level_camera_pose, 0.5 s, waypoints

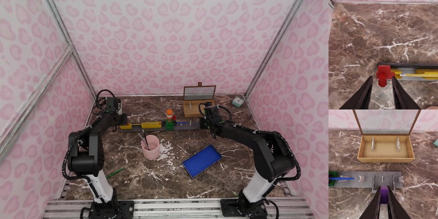R 238 786 558, -2 72 70, 100 0 3, 14. L -268 788 563, -2 85 53, 100 0 5, 42. Camera 883, -1 77 63, 100 1 0
R559696390498572570600500503014 L433697391498585553600500505042

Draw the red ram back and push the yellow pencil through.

R559696390498571570600500503000 L433700391498586550600500505042
